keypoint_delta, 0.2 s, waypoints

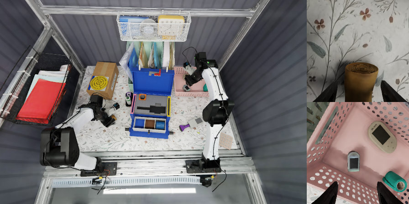R 272 719 536, -3 95 31, 85 -14 52, 61. L -279 830 293, 18 97 15, 68 -2 -73, 70. Camera 850, 1 89 46, 100 -1 0

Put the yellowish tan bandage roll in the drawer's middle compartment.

R502529510475494485482509494 L500500500497500503503500496
